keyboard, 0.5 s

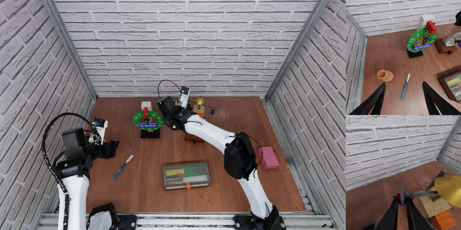R 64 675 607, 37 35 86, 92 1 -39, 17. L -268 657 381, 17 63 76, 98 -2 -21, 73. Camera 896, 0 79 62, 100 0 0

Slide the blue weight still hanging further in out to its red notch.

R> f6 x6 L> x1
